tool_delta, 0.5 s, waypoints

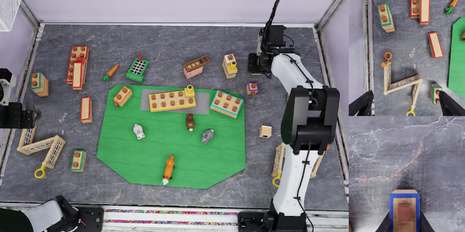R 288 840 542, 3 88 47, 100 0 -6, 31. L -436 667 280, 2 91 40, 100 -1 -2, 92. Camera 863, -2 93 38, 100 2 0

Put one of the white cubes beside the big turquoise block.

R461549425501510497469 L500500500
